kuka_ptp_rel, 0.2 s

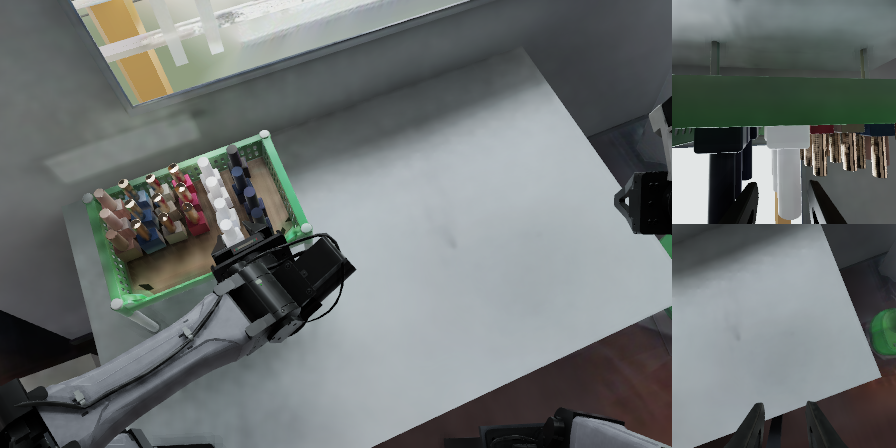R joints -14 78 100 -84 -6 -11, 283 -355 321, 48 1 -88, 0 -100 -2, 32. L joints -52 90 68 -53 -58 108, 307 154 198, 76 42 -50, -48 88 1, 37. Camera 31 23 878, 39 -2 -92, -5 -100 0

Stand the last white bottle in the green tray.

R: GRIP(32.0)
L: PTP_REL {A1 -4.39, A2 1.45, A3 9.29, A4 -14.45, A5 -0.48, A6 -8.18}
L: GRIP(39.3)
